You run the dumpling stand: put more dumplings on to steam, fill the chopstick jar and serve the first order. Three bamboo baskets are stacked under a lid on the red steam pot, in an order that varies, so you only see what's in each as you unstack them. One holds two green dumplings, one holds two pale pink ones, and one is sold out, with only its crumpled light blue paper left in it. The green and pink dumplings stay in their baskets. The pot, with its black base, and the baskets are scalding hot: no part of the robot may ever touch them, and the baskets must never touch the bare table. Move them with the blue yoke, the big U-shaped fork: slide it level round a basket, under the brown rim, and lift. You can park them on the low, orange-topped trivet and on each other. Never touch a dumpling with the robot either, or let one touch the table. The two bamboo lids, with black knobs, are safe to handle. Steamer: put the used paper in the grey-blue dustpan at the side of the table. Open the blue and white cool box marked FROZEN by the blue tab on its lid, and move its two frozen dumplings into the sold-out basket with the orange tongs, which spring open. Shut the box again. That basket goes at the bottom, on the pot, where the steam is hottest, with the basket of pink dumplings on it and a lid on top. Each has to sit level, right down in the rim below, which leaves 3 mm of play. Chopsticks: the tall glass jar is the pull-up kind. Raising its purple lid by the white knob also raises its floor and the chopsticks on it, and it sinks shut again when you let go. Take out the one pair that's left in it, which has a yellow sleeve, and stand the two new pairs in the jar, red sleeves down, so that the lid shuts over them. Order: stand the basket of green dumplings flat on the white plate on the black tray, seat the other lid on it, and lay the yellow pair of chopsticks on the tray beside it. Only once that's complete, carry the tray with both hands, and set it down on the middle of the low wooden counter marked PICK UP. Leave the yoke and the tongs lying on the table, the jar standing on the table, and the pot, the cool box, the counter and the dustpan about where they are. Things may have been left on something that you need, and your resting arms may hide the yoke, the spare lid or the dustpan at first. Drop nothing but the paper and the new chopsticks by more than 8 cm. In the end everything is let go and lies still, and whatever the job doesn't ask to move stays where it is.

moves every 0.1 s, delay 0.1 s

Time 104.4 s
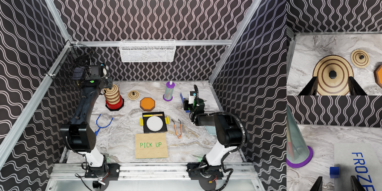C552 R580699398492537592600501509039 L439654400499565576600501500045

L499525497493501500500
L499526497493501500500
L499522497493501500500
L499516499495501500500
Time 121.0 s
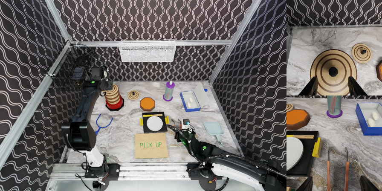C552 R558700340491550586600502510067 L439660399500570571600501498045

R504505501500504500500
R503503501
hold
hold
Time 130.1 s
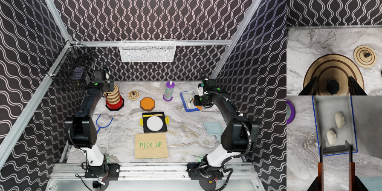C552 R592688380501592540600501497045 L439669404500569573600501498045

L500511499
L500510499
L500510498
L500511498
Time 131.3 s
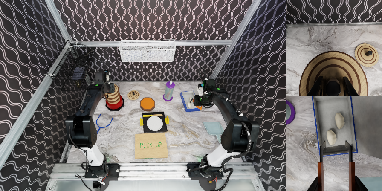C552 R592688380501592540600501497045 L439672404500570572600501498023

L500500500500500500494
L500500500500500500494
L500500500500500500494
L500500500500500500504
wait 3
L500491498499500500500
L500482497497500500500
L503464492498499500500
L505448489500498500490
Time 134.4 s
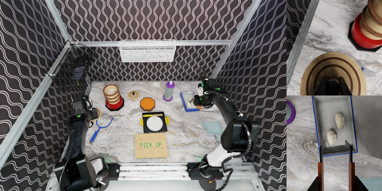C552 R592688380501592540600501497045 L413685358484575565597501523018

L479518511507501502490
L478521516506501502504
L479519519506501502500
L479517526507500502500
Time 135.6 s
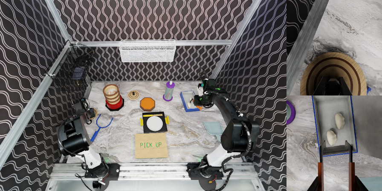C552 R592688380501592540600501497045 L396711377479574564595501530018

L494486550506496502500
L496489543505496502500
L497490538504496501490
L497490529504497501490
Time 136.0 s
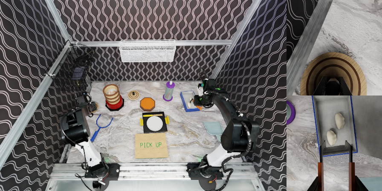C552 R592688380501592540600501497045 L395711391477572565595501532018

L497494520504498501504
L498498513503498501500
L499500512503499501500
L499499512504499501500
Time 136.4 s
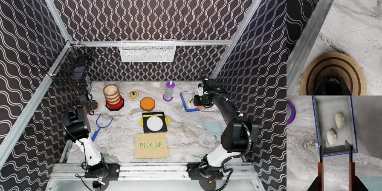C552 R592688380501592540600501497045 L394713394476572565594501533018

L499497512504500501490
L499496512504500501490
L500498510504500501504
L501500509503500501500
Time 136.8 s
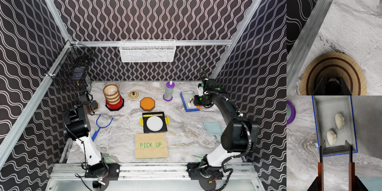C552 R592688380501592540600501497045 L394715396476571566594501534018

L501500507
L502499505501500500490
L502499503501500500504
L502499503
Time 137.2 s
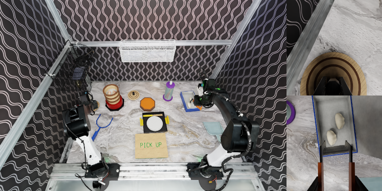C552 R592688380501592540600501497045 L393715397475570567594501534018

L502499503
L502499503500500500490
L502499503500500500525
L502499502500500500525
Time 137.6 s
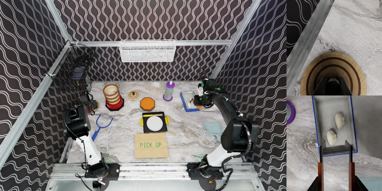C552 R592688380501592540600501497045 L393715397475570567594501534021

L501499502500500500518
L500497502
L499497501
L499497501
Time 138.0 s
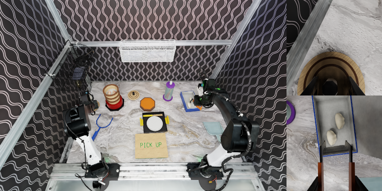C552 R592688380501592540600501497045 L394716397475570567594501534042

L499497501
L499497501
L499498501
hold
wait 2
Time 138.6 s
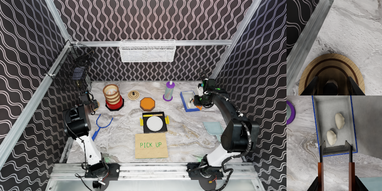C552 R592688380501592540600501497045 L394715398475570567594501534042

hold
L503491491
L506482482499500499500
L508476469500503500500
L510472459503506500500
L509479465503507500500
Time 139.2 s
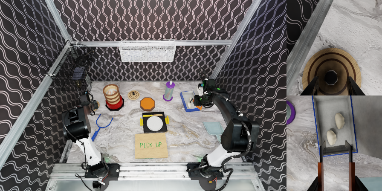C552 R592688380501592540600501497045 L395711393476570567594501533042

L508491463504511500500
L510499461504514500500
L514503454505518500500
L516493458508519501500
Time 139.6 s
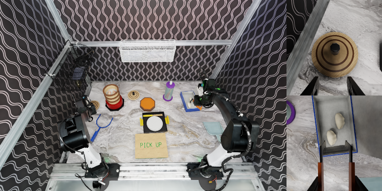C552 R592688380501592540600501497045 L397710380481570569596499527042

L519484463512521502500
L522482464512522502500
L524484463511522502500
L526486461510522501500
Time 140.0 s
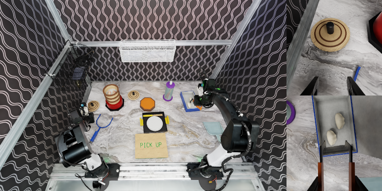C552 R592688380501592540600501497045 L400707366491565575599498513042

L529490459509522500500
L526496470506518499500
L527499468505518498500
L528501464504519498500
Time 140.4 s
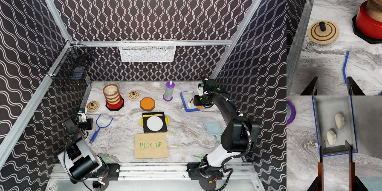C552 R592688380501592540600501497045 L403702356500558581600501499042

L529501454505520498500
L528501465504518497500
L530504468504518496500
L530507470504518495500
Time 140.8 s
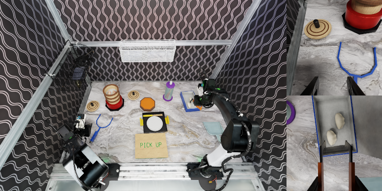C552 R592688380501592540600501497045 L406701346508555583599503488042

L527506469505516495500
L526505472505515496500
L527503478505515496500
L524504484505512496500
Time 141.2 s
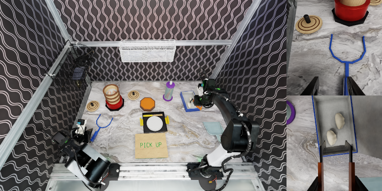C552 R592688380501592540600501497045 L408702337516555582598503479042

L521504490505510495500
L517504493505508496500
L515505494505506495500
L514506494505505495500
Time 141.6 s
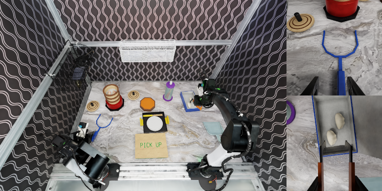C552 R592688380501592540600501497045 L410705334522554581596504472042

L514506495505505494500
L515505496504504494500
L516503496504503493500
L515500497504503493500
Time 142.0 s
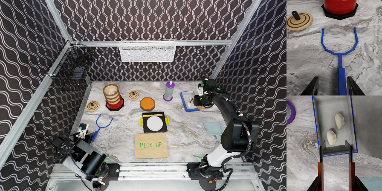C552 R592688380501592540600501497045 L410706333523554581595505470042

L515500497504502493500
L516500497504502493500
L515500497504502493500
L513499498503502494500
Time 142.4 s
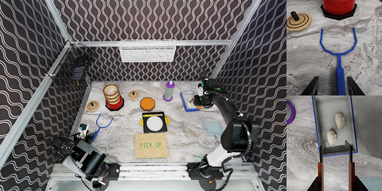C552 R592688380501592540600501497045 L411707333524553581595504469042

L509498499503501496500
L506499500502501497500
L503499499
L500499500
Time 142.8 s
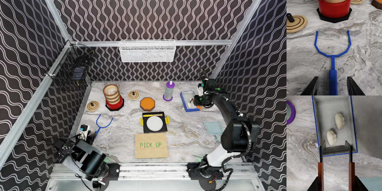C552 R592688380501592540600501497045 L414707333528550582595501468042

hold
hold
hold
L500509505
L500516510
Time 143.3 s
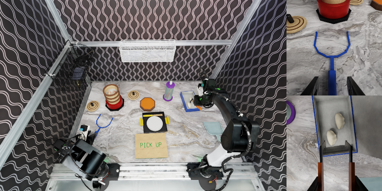C552 R592688380501592540600501497045 L414706333528549583595501468042

L500516509
L498517508
L494515506500498503500
L495517505499498502500
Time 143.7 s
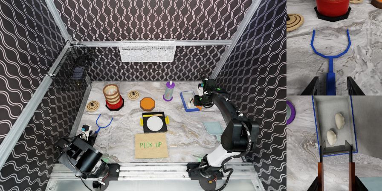C552 R592688380501592540600501497045 L415711335529548582594499467042

L496515504
L495511504499498503500
L496511503499499503500
L496512502499499503500
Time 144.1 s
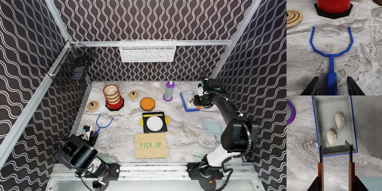C552 R592688380501592540600501497045 L415714336529548583595499467042

L497513501
L497513501498499502500
L497509501499499502500
L497507501499499502500
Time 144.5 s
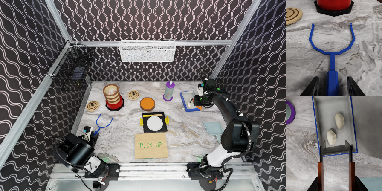C552 R592688380501592540600501497045 L415717336529548583595499467042

L498505500498499502500
L498504500
L499504500
L499504500
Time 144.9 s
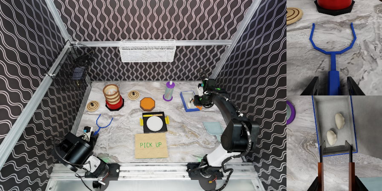C552 R592688380501592540600501497045 L414718336529547583595500468042

L499504500498499502460
L498504499498499502460
L498503499499499501481
L499503499499499501486
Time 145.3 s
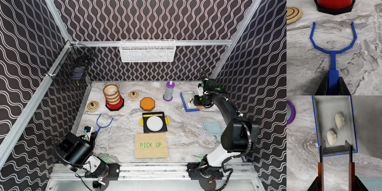C552 R592688380501592540600501497045 L414718336528548583595500468016

L499502499499499501486
L499502499499499501485
L499503499
L499502499
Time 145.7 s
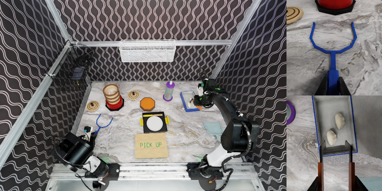C552 R592688380501592540600501497045 L414718336528548583595500468016

L499502499
L499502499
L499503499
L499503499
L499502499
L499502499
L500491499498500500490
L500480498
L503463500499499500490
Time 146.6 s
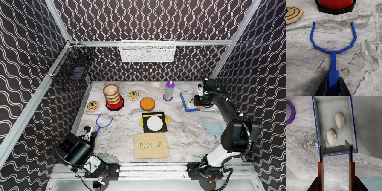C552 R592688380501592540600501497045 L414717336527549583595501469016

L504449503501498500490
L519440504502494498490
L532439502501489494490
L543440500500485491490
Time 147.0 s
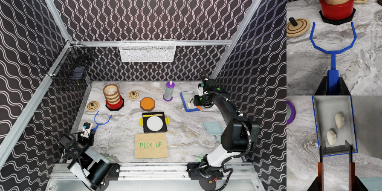C552 R592688380501592540600501497045 L417703337520550584595509472016

L544446498498481488490
L539458507496478486490
L530462518495475488490
L510470521498474492490
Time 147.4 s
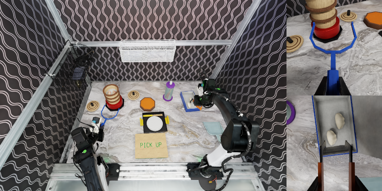C552 R592688380501592540600501497045 L436689338518549585597507476016

L490472521502474495490
L477473520507476498490
L484468520510484499490
L495463521513491500490
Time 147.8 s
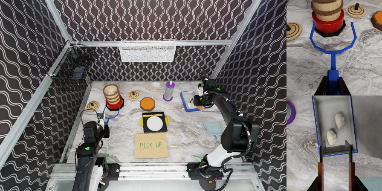C552 R592688380501592540600501497045 L438690340505559581600501493016

L500461522514494500490
L500461521514495500490
L499461518514496499490
L497461517515497499490
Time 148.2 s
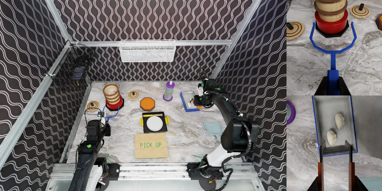C552 R592688380501592540600501497045 L439691342501559581600501497016

L498461515515498499490
L500462515514499499490
L500463514513500499490
L500467512512500499490
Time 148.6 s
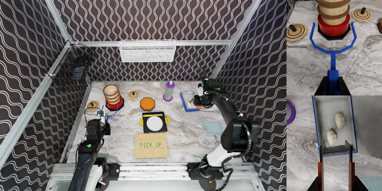C552 R592688380501592540600501497045 L438688343500556583600501500016

L501477508509500500490
L501490504505500500490
L500497501
hold
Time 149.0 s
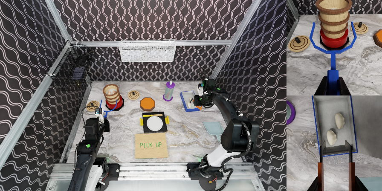C552 R592688380501592540600501497045 L438681346499548588600501500016

hold
L501502499
L501502499
L500502499
L500502499
L500502499
L500502500
L500502500
L500502500
L500502500
L500502500
L500502499
L500502500
L500502500
L500502500
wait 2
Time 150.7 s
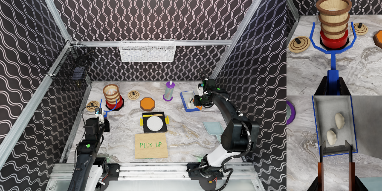C552 R592688380501592540600501497045 L438681346499548588600501500016

hold
L500501503
L501501506
L501500509
L501496512
L500492513504501500490
L500489514505501500490
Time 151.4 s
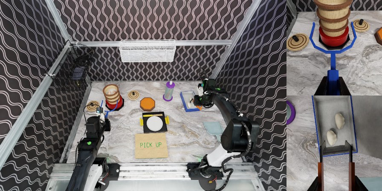C552 R592688380501592540600501497045 L438683348499552586600501500016

L501486515506501500490
L501485515506501500490
L501485512506501500490
L500484509506501500490
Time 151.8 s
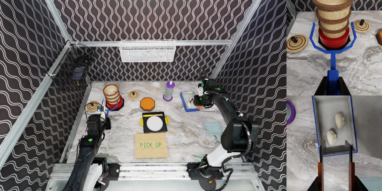C552 R592688380501592540600501497045 L438684351499552585600501500016

L501484506506501500490
L501484505506501500490
L501485504505501500490
L500486504505501500490
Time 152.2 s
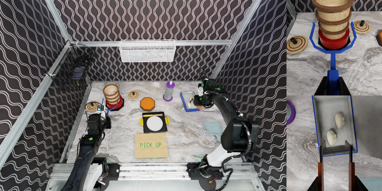C552 R592688380501592540600501497045 L438684352500551586600501500016

L501486507505501500490
L501488509505501500490
L500493511503500500490
L500497511
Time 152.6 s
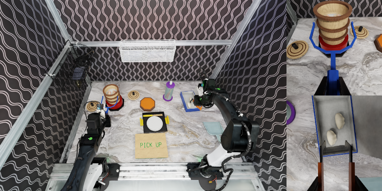C552 R592688380501592540600501497045 L439680354500547588600501499016

L500499511
L501499510
L501497510
L501497510
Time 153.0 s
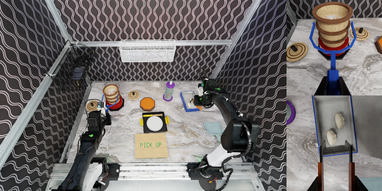C552 R592688380501592540600501497045 L439680357500547588600501499016

L500498512
L500498514
L499498516
L500498518501500500490
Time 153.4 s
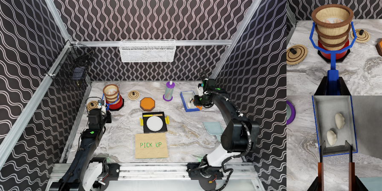C552 R592688380501592540600501497045 L439680360500547588600501499016

L499498518
L500499518
L499499518
L498498518
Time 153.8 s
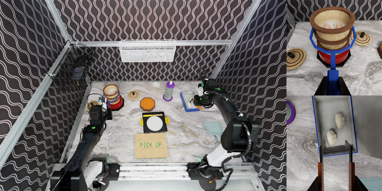C552 R592688380501592540600501497045 L439680366500547588600501499016

L497499518
L498499518
L499500518
L500500518500500500490
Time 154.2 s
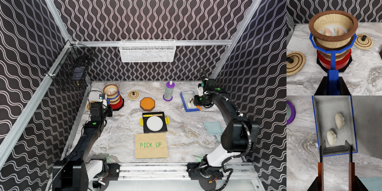C552 R592688380501592540600501497045 L438680371500547588600501499016

L501499511
L502499505
L501500497497500501490
L500501494494499501490
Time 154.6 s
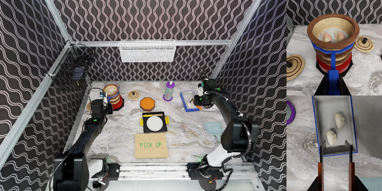C552 R592688380501592540600501497045 L438680375500547588600501499016

L499494494495499501490
L500490493496500500490
L500486492497500500490
L500483492497500500490
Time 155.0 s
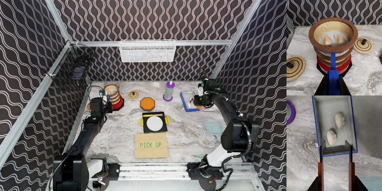C552 R592688380501592540600501497045 L438676375500548588600501499016

L500479493497499501490
L500476495
L499480498500499500490
L500487501502500500490
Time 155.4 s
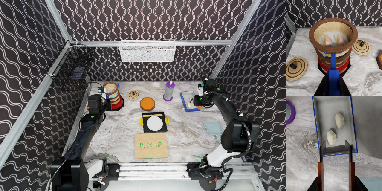C552 R592688380501592540600501497045 L438669375500549587600501499016

L500495500
L500498499
L500498499
L499498499
L499498499
L499498500
L500498499
L499498499
L499498500
L500498500
L500498500
L500498500
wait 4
L509494500500502500490
L517489501500505500490
